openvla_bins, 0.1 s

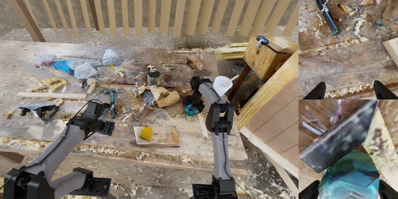R 286 67 1004, -3 63 77, 83 45 -34, 91. L -231 144 796, 11 20 97, 96 23 -16, 78. Camera 852, 2 -62 -78

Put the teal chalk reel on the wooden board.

127 127 127 129 127 129 255 128 128 128 128 128 128 218
